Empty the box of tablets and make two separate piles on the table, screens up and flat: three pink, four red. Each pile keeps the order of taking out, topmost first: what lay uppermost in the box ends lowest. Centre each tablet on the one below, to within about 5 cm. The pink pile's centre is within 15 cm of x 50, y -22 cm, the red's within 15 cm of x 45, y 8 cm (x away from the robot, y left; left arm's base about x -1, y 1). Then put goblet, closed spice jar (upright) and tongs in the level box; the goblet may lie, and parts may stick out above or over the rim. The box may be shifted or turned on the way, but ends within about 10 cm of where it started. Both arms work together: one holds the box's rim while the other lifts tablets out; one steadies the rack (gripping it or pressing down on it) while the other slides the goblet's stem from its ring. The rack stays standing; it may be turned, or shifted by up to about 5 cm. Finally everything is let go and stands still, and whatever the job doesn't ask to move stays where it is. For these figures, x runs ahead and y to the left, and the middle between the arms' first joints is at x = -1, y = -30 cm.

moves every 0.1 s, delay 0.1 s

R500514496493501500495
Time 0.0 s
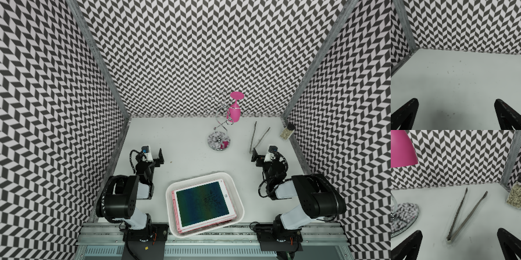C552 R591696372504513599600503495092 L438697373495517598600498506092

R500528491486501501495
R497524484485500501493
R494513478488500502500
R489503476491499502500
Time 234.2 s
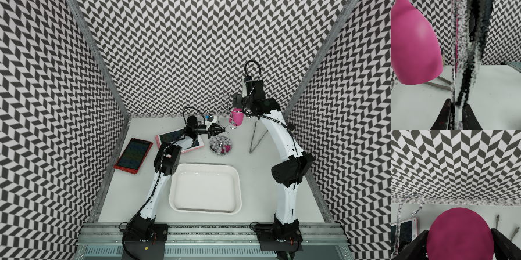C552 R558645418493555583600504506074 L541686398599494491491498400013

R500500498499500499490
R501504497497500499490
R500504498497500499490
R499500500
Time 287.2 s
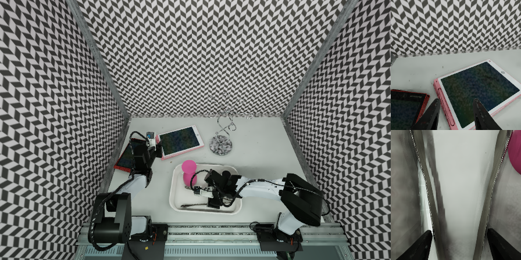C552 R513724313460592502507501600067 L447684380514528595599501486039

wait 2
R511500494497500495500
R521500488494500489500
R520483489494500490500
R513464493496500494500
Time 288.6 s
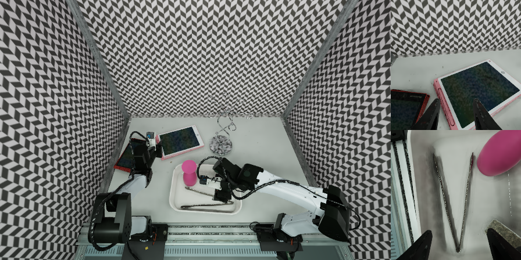C552 R520693314456589506516501599067 L447684380514528595599501486039

R547471500499516509500
R550475498498515509500
R545475504501516509500
R539474510504516509500
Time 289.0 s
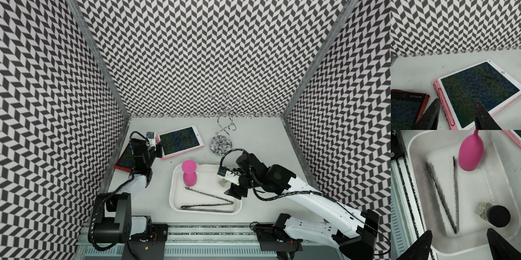C552 R532682315448584516531501595067 L447684380514528595599501486039

R524485507503511505500
R513497503501506502500
R504504499
R502506499
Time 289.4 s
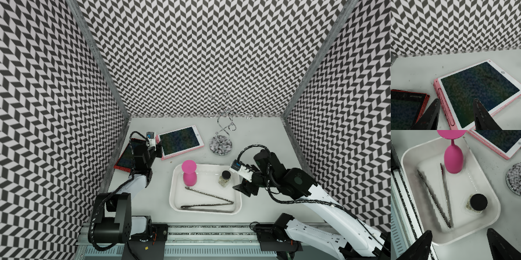C552 R541674318443578528544499590067 L447684380514528595599501486039

R502503500
R502503500
R501502500
hold
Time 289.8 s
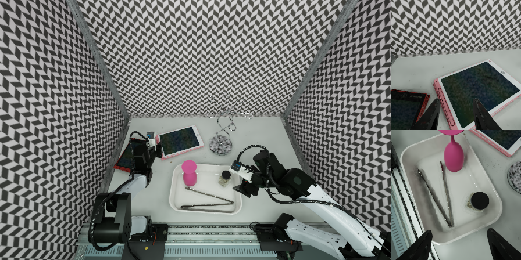C552 R542676318444578527544500590067 L447684380514528595599501486039

hold
hold
hold
hold
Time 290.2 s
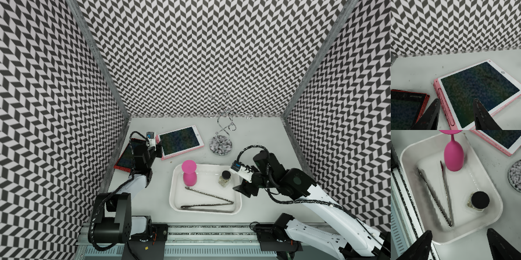C552 R542676318444578527544501590067 L447684380514528595599501486039

hold
hold
hold
hold
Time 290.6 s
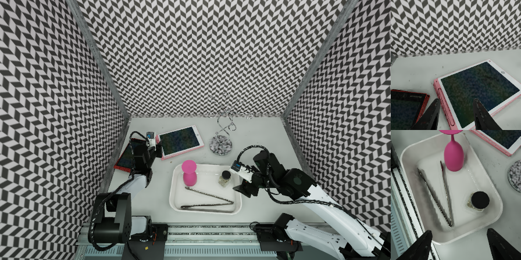C552 R542676318444578527544500590067 L447684380514528595599501486039

hold
hold
hold
hold
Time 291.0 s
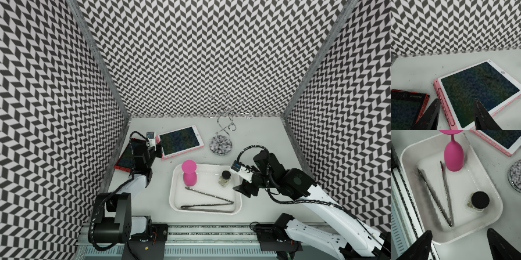C552 R542676318444578527545500590067 L447684380514528595599501486039

hold
hold
hold
hold
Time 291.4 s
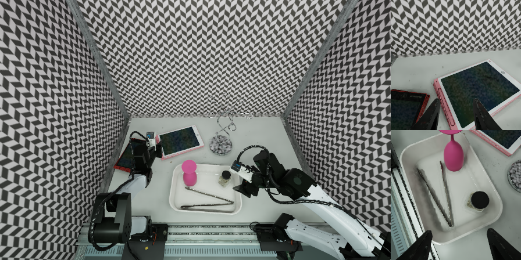C552 R542676318444578527545500590067 L447684380514528595599501486039

done
